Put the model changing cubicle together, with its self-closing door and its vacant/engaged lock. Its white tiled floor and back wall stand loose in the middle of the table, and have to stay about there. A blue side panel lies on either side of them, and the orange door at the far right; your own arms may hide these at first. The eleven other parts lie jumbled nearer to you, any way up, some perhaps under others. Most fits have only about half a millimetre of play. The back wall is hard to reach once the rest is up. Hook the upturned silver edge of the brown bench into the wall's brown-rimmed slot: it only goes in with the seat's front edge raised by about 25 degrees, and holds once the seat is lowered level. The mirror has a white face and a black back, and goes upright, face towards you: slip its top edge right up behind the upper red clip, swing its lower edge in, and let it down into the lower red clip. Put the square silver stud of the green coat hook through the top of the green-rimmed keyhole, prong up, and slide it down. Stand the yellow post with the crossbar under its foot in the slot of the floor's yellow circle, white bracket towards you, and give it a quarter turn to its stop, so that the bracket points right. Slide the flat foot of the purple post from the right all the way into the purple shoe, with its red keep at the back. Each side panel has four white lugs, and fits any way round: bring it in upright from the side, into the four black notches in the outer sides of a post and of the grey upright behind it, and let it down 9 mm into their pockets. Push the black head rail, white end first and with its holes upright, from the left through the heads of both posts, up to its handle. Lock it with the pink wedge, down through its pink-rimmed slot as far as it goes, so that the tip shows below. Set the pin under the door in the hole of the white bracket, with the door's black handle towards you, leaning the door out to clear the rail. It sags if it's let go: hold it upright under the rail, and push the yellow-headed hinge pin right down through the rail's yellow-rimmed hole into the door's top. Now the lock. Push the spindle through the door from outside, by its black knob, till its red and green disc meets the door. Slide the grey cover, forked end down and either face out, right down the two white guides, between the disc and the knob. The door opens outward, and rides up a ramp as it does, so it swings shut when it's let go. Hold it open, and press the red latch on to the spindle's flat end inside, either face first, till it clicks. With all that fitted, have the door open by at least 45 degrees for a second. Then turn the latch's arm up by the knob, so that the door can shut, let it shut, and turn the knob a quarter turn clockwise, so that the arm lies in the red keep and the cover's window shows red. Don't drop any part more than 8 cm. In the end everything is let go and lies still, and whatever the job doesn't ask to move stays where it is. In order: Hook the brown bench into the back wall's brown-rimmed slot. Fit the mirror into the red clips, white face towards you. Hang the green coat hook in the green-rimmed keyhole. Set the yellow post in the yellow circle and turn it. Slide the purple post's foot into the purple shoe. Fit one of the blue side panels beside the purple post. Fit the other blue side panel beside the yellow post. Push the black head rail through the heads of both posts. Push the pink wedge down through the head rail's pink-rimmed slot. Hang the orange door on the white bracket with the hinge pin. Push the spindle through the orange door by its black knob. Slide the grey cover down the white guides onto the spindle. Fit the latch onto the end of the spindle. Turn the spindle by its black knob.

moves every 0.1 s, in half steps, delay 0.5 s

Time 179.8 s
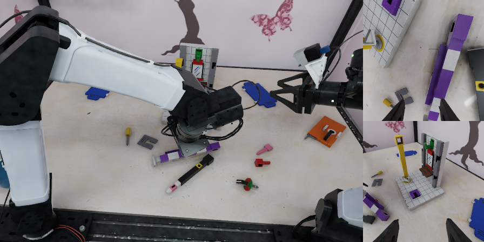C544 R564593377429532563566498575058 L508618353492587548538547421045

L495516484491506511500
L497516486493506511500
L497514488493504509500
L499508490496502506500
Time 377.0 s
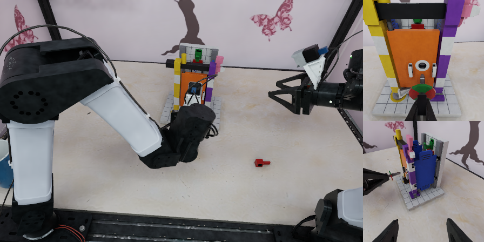C544 R563593377429532563566499575059 L514606376517520596598503482010

L510500519
L512498519500506496491
L511496515500506496491
L511496513500504496491
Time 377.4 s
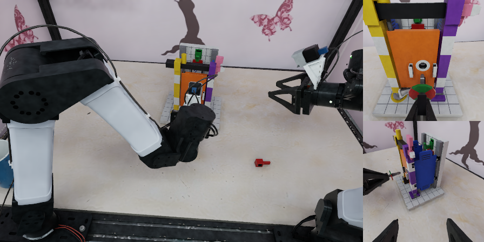C544 R563593377429532563566499575059 L513607376517520596598504482010

L511496507500504496491
L510496503500504496491
L508498499
L508500499
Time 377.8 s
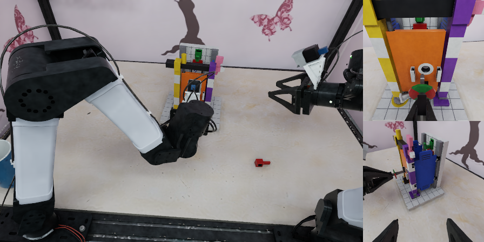C544 R563593377429532563566499575059 L513607380516521597598505483010

L508500499
L508500499
L506498500
L504498500
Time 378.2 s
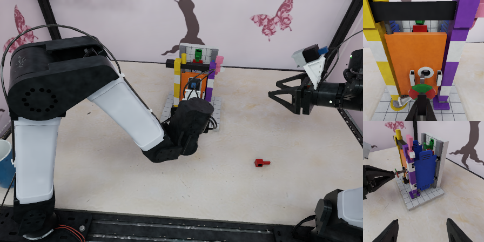C544 R563593377429532563566499575059 L513607381516521597598504483010

hold
hold
hold
hold
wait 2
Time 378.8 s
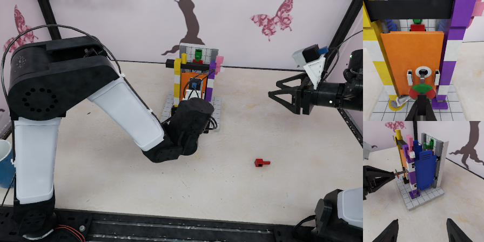C544 R563593377429532563566499575059 L514607381517521596598504482010

hold
L500498502
L500498506
L503498510500502500491
L503498514
L505500514
L507500513
L507502513
L505502514
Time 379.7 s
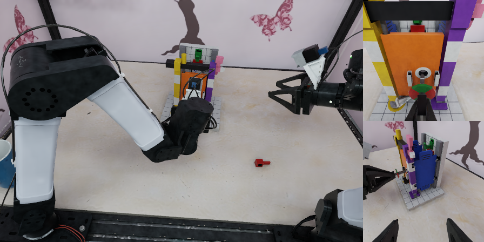C544 R563593377429532563566499575059 L514607381517521596598503482010

L503500510
L502500506
hold
hold
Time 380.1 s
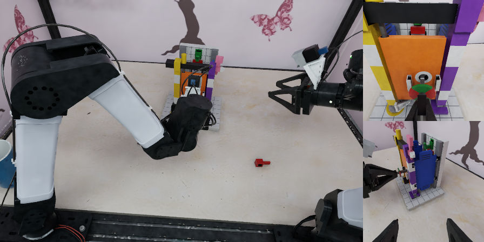C544 R563593377429532563566499575059 L514607383518521596598502481010

hold
hold
hold
hold
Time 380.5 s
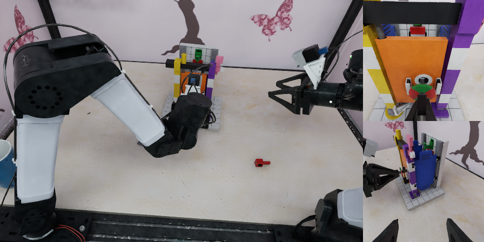C544 R563593377429532563566499575059 L514607385519521596598501481010

hold
L502502504500498500509
L505502508
L505502512
